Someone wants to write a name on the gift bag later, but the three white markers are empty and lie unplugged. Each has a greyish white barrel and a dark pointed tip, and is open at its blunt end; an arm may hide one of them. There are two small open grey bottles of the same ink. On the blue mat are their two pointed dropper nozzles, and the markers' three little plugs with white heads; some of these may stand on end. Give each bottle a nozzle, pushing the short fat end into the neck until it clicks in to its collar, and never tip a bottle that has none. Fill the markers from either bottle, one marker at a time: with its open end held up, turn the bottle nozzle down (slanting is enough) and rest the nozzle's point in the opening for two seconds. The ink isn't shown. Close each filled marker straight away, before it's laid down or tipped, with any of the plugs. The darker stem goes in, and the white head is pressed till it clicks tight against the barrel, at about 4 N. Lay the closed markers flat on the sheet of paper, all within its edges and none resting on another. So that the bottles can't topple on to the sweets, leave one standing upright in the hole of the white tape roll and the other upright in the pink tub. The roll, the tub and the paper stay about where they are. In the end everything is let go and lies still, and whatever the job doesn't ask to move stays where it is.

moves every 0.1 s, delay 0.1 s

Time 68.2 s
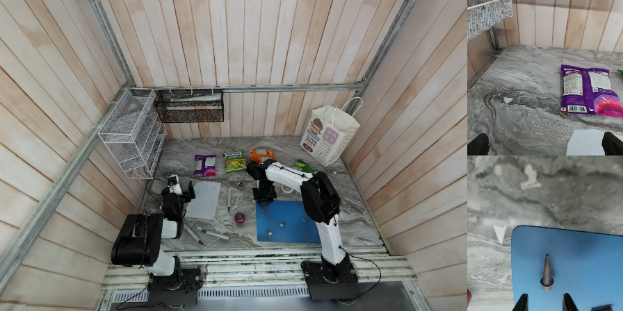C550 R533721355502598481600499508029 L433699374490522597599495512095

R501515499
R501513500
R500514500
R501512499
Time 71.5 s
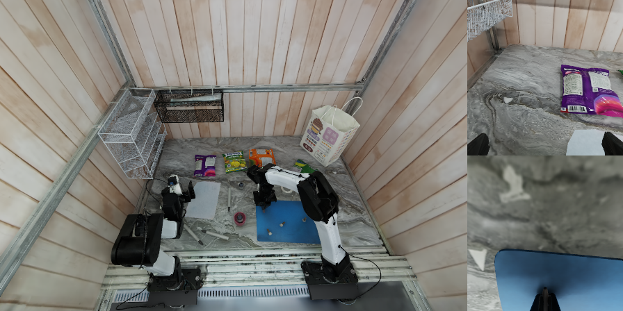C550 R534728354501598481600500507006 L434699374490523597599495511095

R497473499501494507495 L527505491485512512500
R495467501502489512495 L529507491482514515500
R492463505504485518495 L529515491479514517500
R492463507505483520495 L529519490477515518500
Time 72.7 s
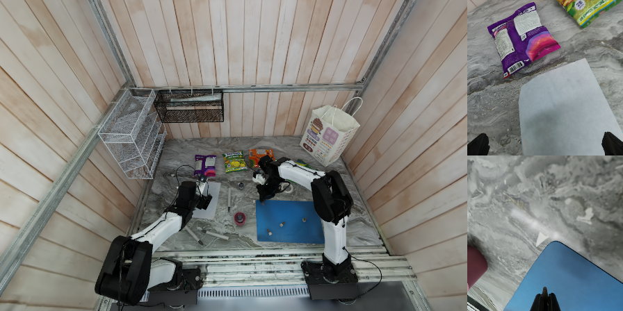C550 R529718361467593483582537544006 L459705365512566574587530460095

R483473520517479523495 L517508473484520517500
R483472521518479523495 L516507472484520517500
R482472521520480523495 L515507471484520517500
R483473521520480523495 L514508470484521517500
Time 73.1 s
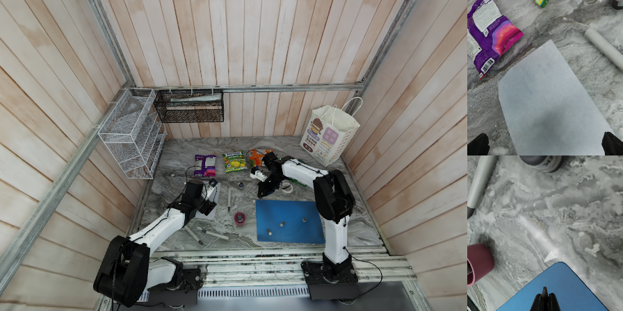C550 R527715366454587486566545561006 L465706358515577562572535440095

R483474520521480523495 L511509468484521517500
R483473521522480523495 L509510468483521517500
R483475520522481522495 L508510467483521517500
R483476520523481521495 L507509467484521517500
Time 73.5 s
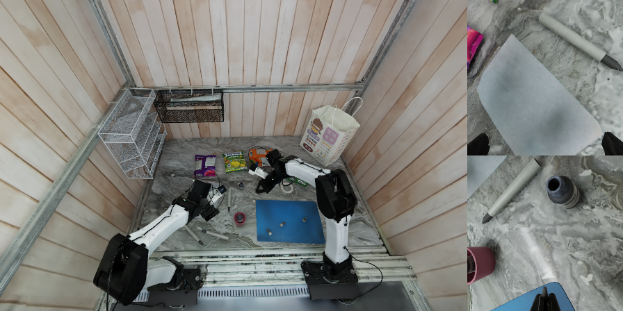C550 R525713371442581490549544575006 L470707352515585551555535424095

R484477519523481520495 L505509466484521517492
R485479518523481520495 L503508466484521517492
R487483517523482519495 L501508465484522517484
R488486516524482519495 L500507465484522517488
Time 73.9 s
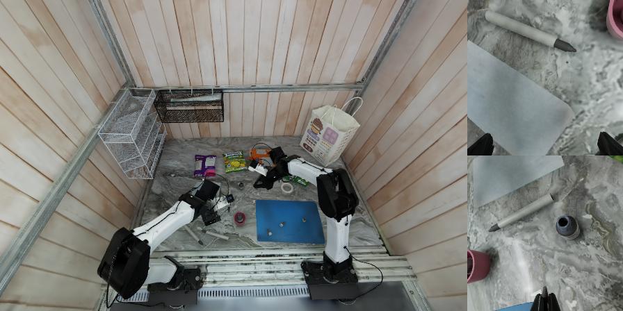C550 R521709377429571495528534590006 L474709343511593534530530409083

R488487515524483518495 L497507463484522517482
R488486515525483518495 L495506463484522516487
R487485516526483518495 L495505463485522516481
R488485516526484518495 L495504464485523516488
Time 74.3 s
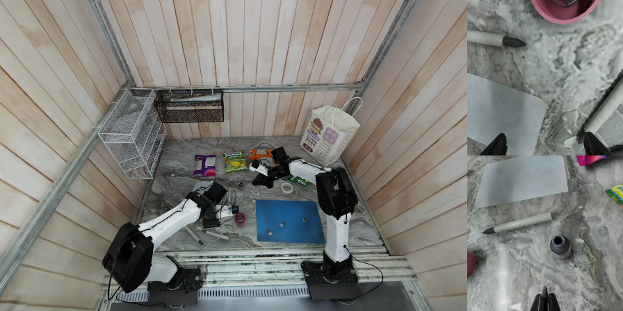C550 R520708380422563498513520597006 L475711335506597523509522403062

R490486511520488514495 L496504466485522516482
R492486507514491510495 L495504470485520515488
R493486504509494507495 L494503475487516513493
R494487503506496506495 L492505480490512511494
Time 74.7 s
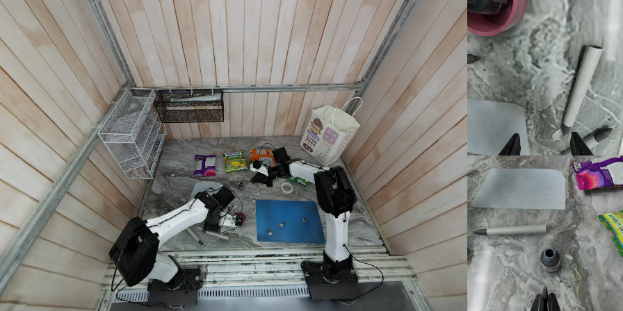C550 R519708382416555499503506600006 L477713327497599511484510402042

R495488502505497505495 L491506483492508508494
R495489502504497505495 L491507486494506507500
R496491501503497504495 L491508486494505507500
R497493501502498503495 L490511485493505507500
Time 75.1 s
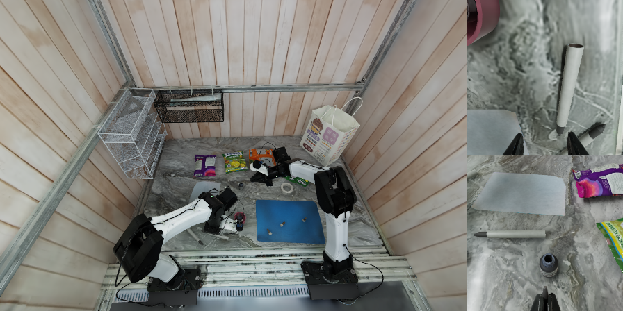C550 R518706383415552499500503600006 L478714326494599509478507403037

R498494501 L490513485493504507500
R499496502 L489511486494504506500
R500497502 L491508488495503505500
R500497503 L491505489495502505500
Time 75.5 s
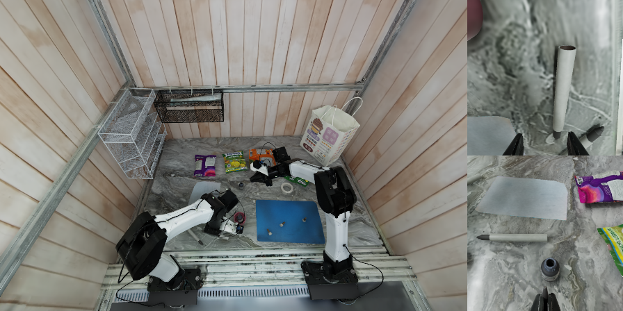C550 R517705382414551498499502600006 L477716324492599507476505403037

R500498502 L492504489495502505500
R500498502 L491504489495502505500
L491503489495502505500
L491503490496501504500
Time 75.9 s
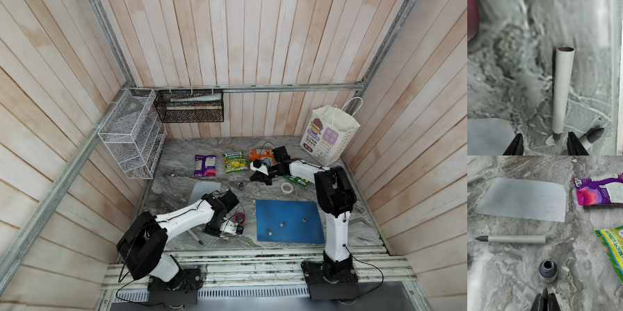C550 R517704383414550499499501600006 L477716324492599506475504403037

L492502491496501504500
L494502494497500503500
L497500497
hold
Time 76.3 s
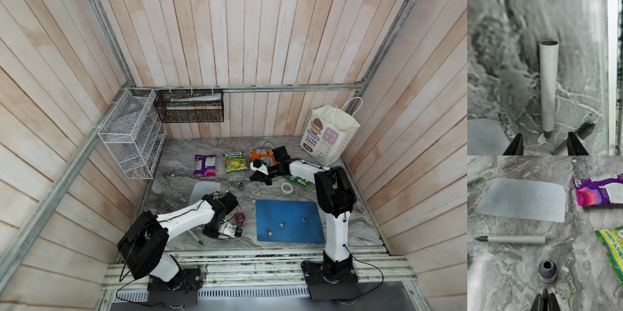C550 R517704383414550499499501600006 L475717322489599503474500403037

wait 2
L501499502
L501499502
L501499502
L501499502
L501499501
L501499501
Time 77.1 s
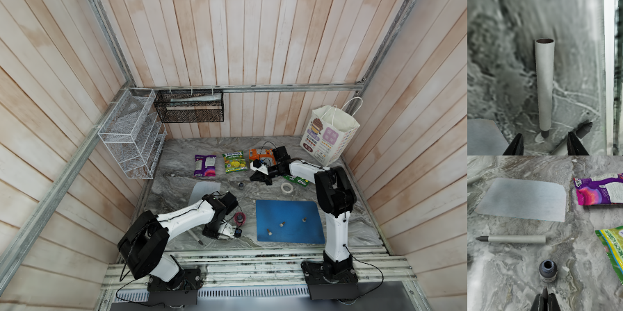C550 R517704383414550498499502600006 L475717321488599502474499403037

hold
L501499501
hold
L501499501
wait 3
R493494506501503506495
R485486513502506513495
R480480513502507519495
R478476510501506523495
R478478502501503525495
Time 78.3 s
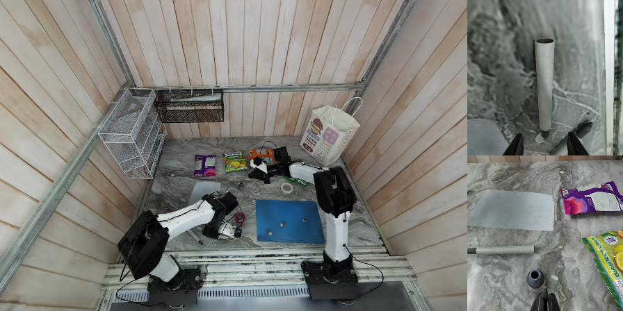C550 R515702387409541506508501600006 L475717321488599502474499403037

R479480495502500526495
R481492488502496527495
R483500486502493526495
R487499488503493520495
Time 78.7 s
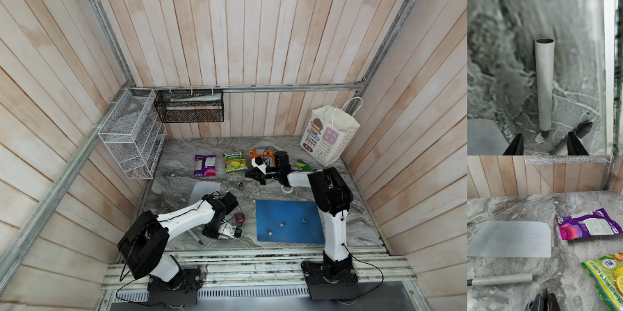C550 R510702387402519507508505600006 L475717321488599502474499403037

R490495489505493515495
R492490491506494512495
R492495492506495510495
R493501492504495508495
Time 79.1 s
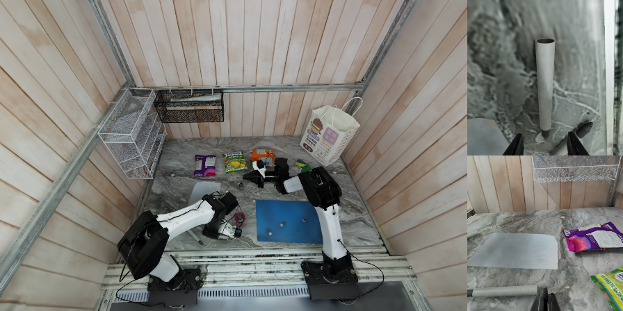C550 R508704385400507503503504600006 L475717322488599502474499403037

R493502493503496506495
R495500495504497504495
R495500496504498503495
R496503496503499502495
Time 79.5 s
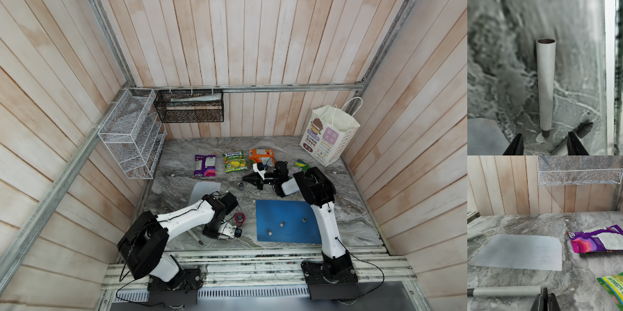C550 R508705385400503501501503600006 L475717322488599503474499403037

R496503496
R496502496
R496500496
R496500496
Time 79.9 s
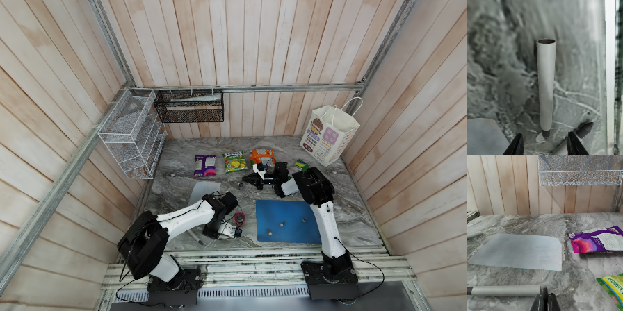C550 R508706385400503501501503600006 L475717322488599503474499403037

R496500496
R496500496
R497501497
R498501498
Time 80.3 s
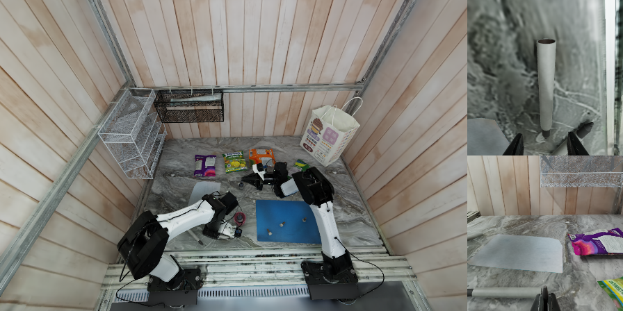C550 R507706384400502500500502600006 L475717322488599503474499403037

hold
hold
hold
R501502500
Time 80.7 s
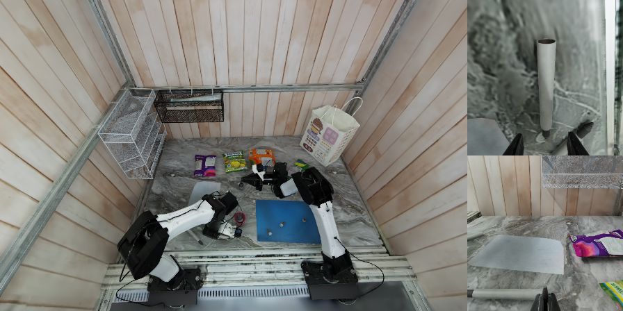C550 R507706384400501499499501600006 L475717322488599503474499403037

R501502499
hold
R501502499
R501502499
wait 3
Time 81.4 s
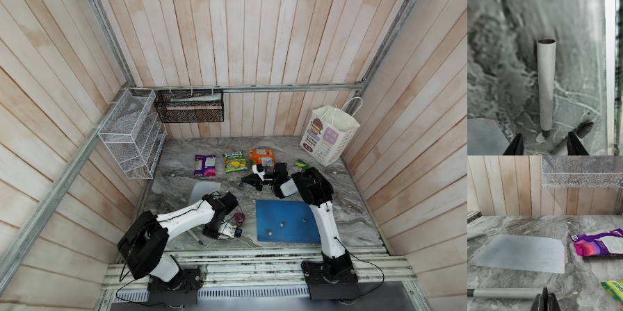C550 R507706383400502499499502600006 L475717322488599503474499403037

hold
R499502500
R499504500
R499506500
R498506499
R498505500
R498503500
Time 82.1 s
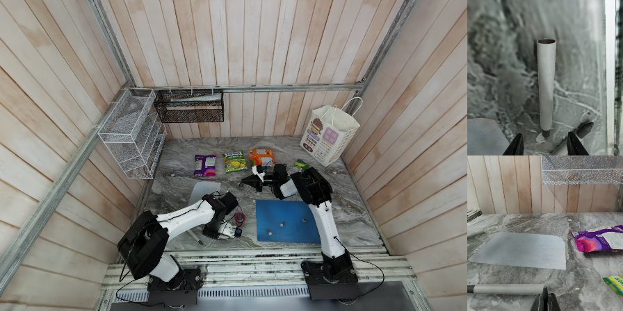C550 R507709383400502499499502600006 L475717322488599503474499403037

R498504500
R499505501
R499503501
R499503501
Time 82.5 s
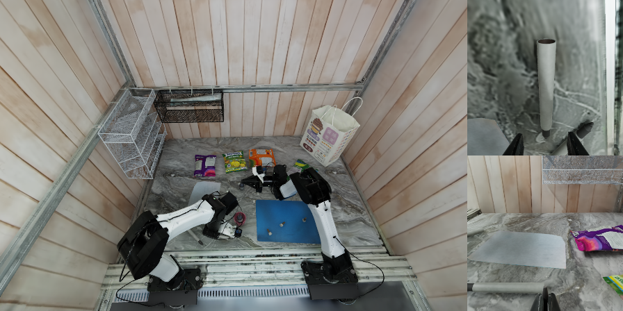C550 R507709383400501500500501600006 L475717322488599503474499403037

R499503501
R499503501
R499503501
R499503501
R499503501
R499503501
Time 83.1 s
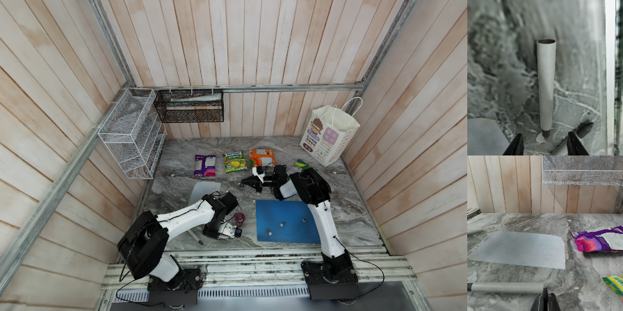C550 R507709383400501500500500600006 L475717322488599503474499403037

R499503500
R499502500
R499502500
R499502500
R500502500
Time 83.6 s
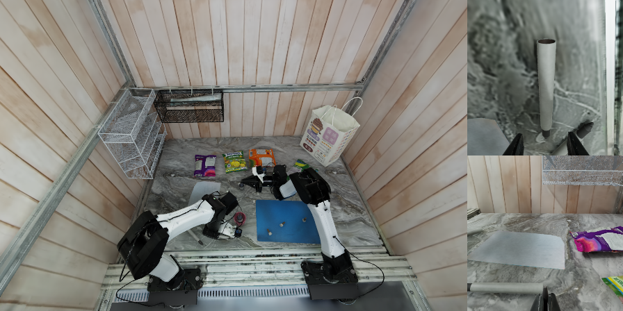C550 R506709383400501500500500600006 L475717322488599503474499403037

R500502499
R500502499
R500502499
R500502499
R500502499
R500502500
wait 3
R501510498497500499495
R501519496494500498495
R502526495492500497495
R503532493489500496495
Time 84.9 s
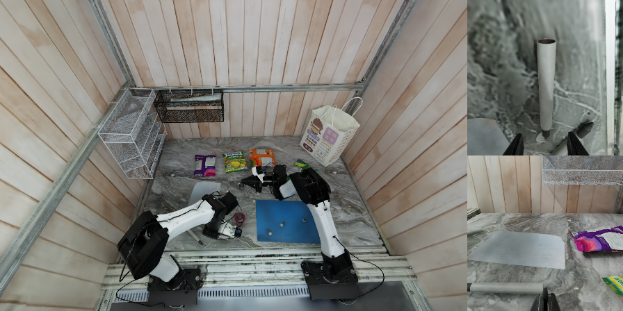C550 R506710383400501500500500600006 L475717322488599503474499403037

R504538491486500495495
R504543489484500494495
R505547487481500493495
R506553485479500492495
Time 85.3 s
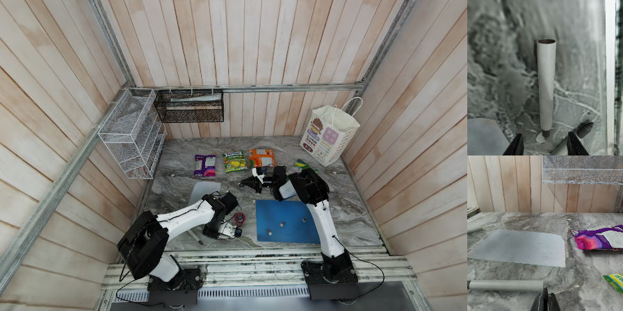C550 R506711383400500500500500600006 L475717322488599503474499403037

R507560482476500490495
R508567480473500489495
R508566480473500489495
R507564481473500489495
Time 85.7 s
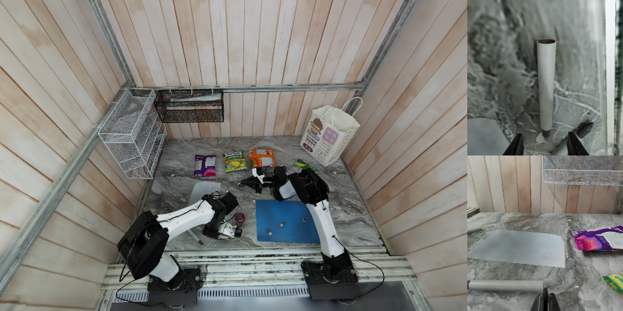C550 R506711383400500500500499600006 L475717322488599503474499403037

R507564481473500489495
R507564481473500489495
R506557484476500490495
R505551487478500491495
R505544489481500492495
R504538491483500493495
R503532492485500494495
R502525494488500495495
R502519496490500496495
R501512498493500497495
R501505499495500498495
R500498501498500499495
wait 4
R500499500498500499525
R500499500498500499525
R500498500499500499519
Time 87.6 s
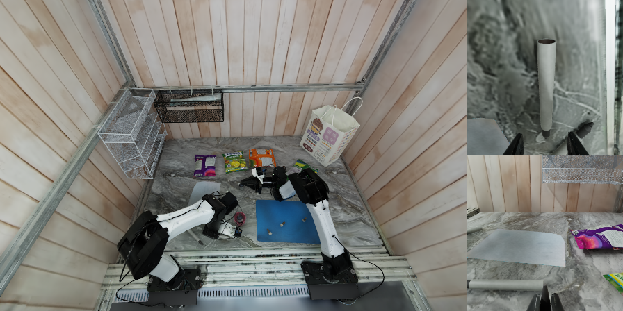C550 R506713383400503500500505600028 L475717322488599503474499403037

R501490501504500501500
R501487502506500502500
R501486502507500503500
R512486502507500501500
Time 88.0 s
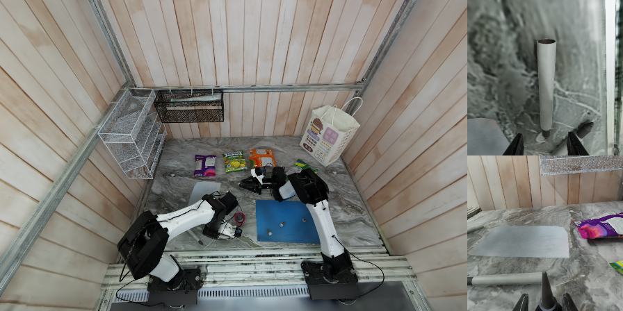C550 R506714383400504500500508600029 L475717322488599503474499403037

R522487502506501500500
R521488502505501499500
R522489503504504493500
R519492501502506487500
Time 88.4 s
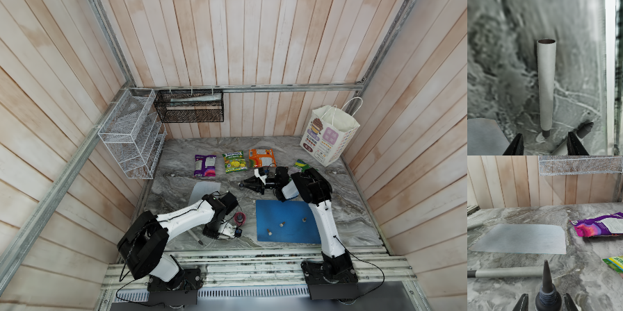C550 R512713383400505503503505600029 L475717322488599503474499403037

R513494499501505488500
R512499498501507486516
R513509496499508484516
R513513494497508484509
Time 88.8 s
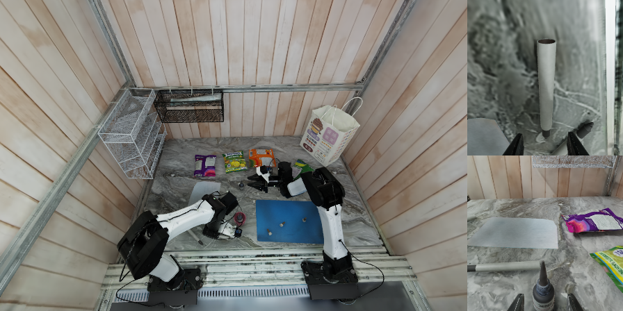C550 R515711382402518509510502599043 L475717322488599503474499403037

R507509498498506488507
R502507501499504492507
R497508500499503494505
R494506499500502495500
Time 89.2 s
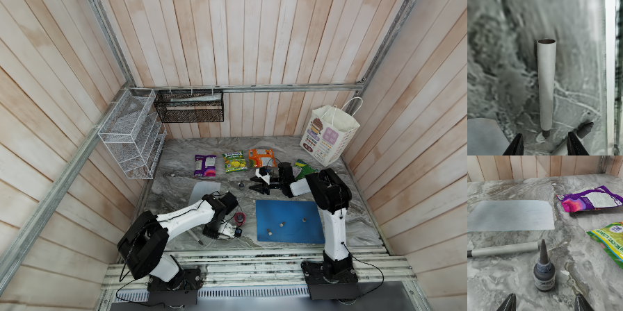C550 R517714382405528515516503599049 L475717322488599503474499403037

R492504499500502495500
R494501500500501497500
R497498501
R499495502
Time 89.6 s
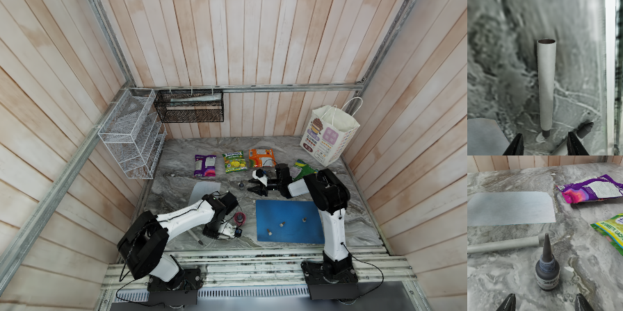C550 R515716381407532516517503598049 L475717322488599503474499403037

R499494502
R499494502
R499493502
R499493502
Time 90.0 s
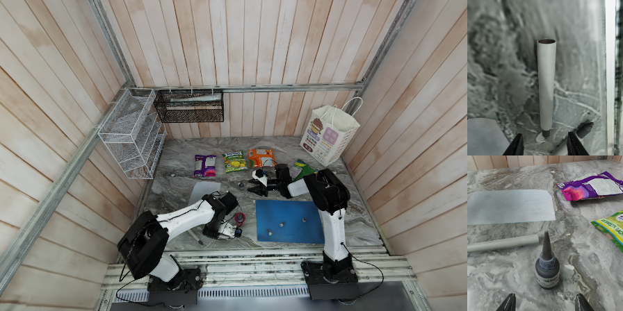C550 R515717381407533516518504598049 L475717322488599503474499403037

R499493502
R499493502
R499495502
R499497501
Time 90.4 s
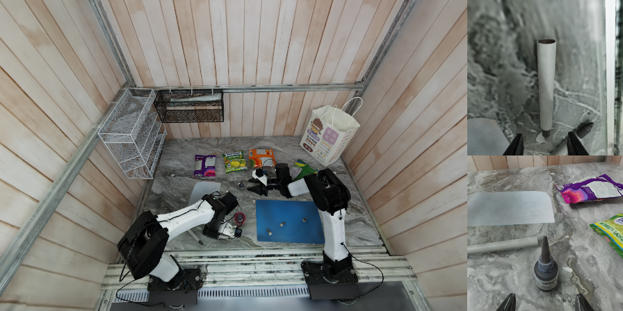C550 R515715382407533516518502598049 L475717322488599503474499403037

hold
hold
hold
R492504501 L502509502
R485506502 L503516503
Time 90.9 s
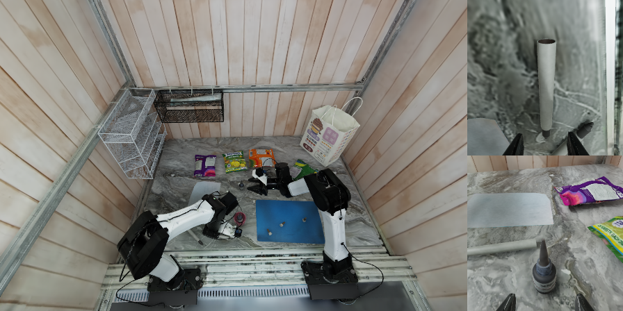C550 R515715382407532516518502598049 L475717322488599503474500403037

R485507502 L503517502
R485514502 L500521499
R489521503497502498500 L498521497
R491524503496503498500 L497520496
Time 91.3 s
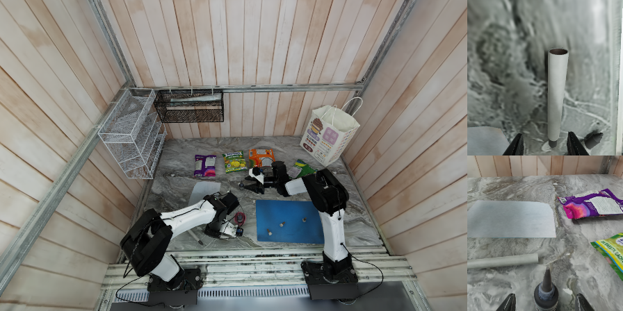C550 R509713382406530514515499599049 L477721323490599504474501403037

R491523502496503498500 L496519496
R492521502497503499500 L495517495
R493520503497503499500 L495515494
R494520504497503499500 L494515494
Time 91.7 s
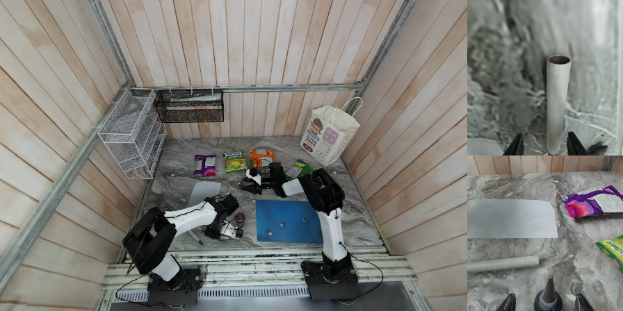C550 R507715382406531514515499599049 L476723323490599504474502404037

R493520504497503499500 L494516495
R494519503497503498500 L494515494
R497518502497503498500 L495512495
R499518501497502498500 L495509496
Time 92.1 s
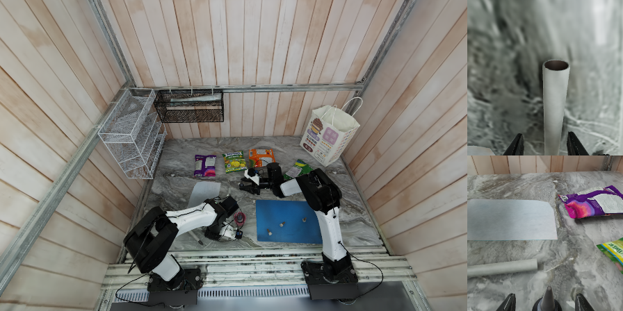C550 R505715383406531515515499599049 L476726323490599505474502404037

R500518502497502499500 L495509495
R500517502497502499500 L495509495498500502500
R501518501497502498500 L494508495498500502500
R501515500497502498500 L495507495
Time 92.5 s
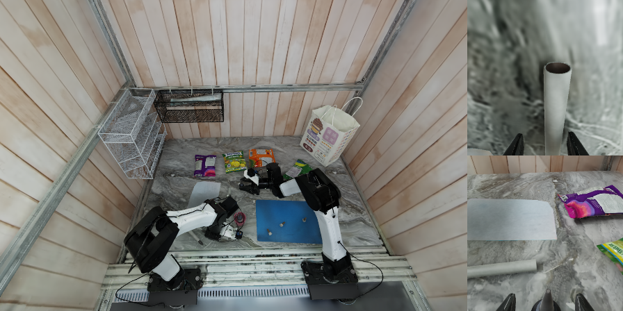C550 R505718383406531515516500599049 L476727322490599504474501404037

R501508500 L497504497
R500504500 L499502499
R500502499
R500502499
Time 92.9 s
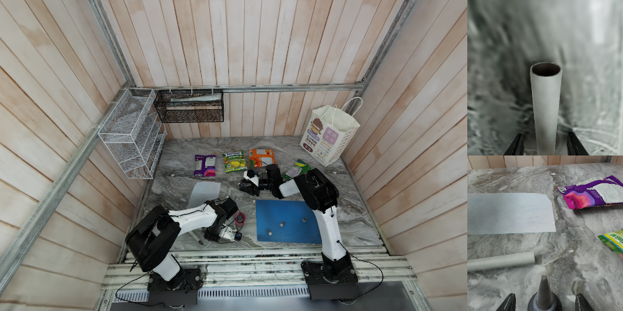C550 R505720383407532516517501598049 L475728322489599503474500404037

hold
hold
R500501499499500500460 L499500500500500500464
R500501499499500500460 L500500500500500500464
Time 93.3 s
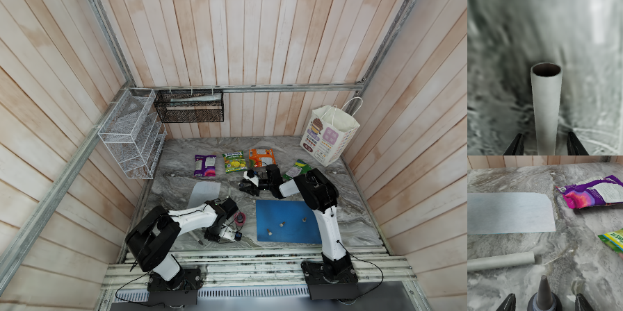C550 R505720383407533516517501598032 L475728322489599503474500404015

R500501499499500500469 L500500500500500500485
R500501499500500500477 L500499500500500500488
R500501499500500500477 L500500500500500500488
R500501499500500500477 L500500500500500500488
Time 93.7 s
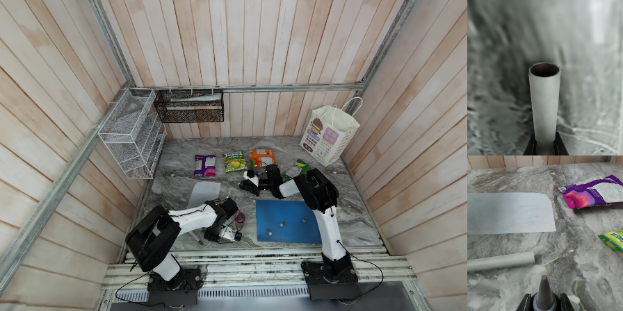C550 R505720383407532516517501598024 L475728322489599503474500404013

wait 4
R501490499
R501479498
R500469499503499500490
R500459500508498501490
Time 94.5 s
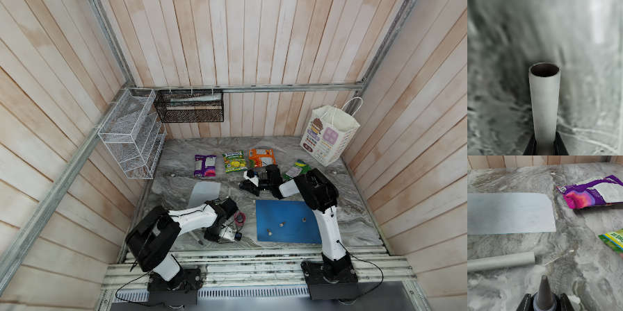C550 R505719383407533516518502598024 L475728322489599503474500404013

R500451503517497503490
R501448503524496504490
R504451502528495504490
R506452501532495504490
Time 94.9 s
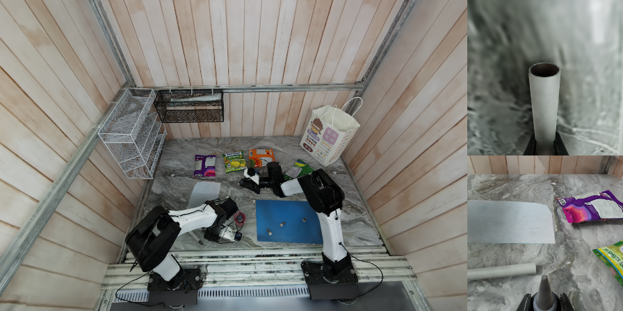C550 R505711382406530517515491598024 L475728322489599503474500404013

R509451501534495504490
R510449501536495504490
R511447502537495505490
R513447502537495505490
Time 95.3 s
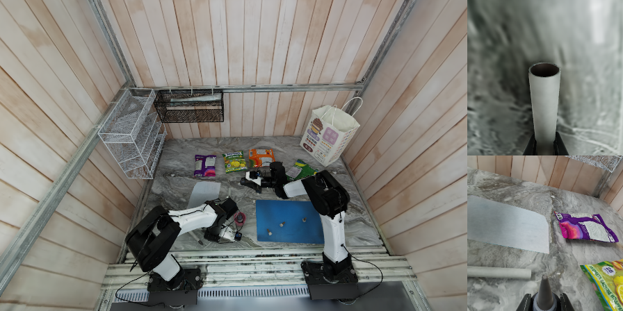C550 R507705381405525520511467594024 L475728322489599503474500404013

R513448501537495504490 L499487497
R513449499537496504490 L499474495500499499490
R513449499538496503490 L504464497501494492490
R513450498538496503490 L512458502503490485490
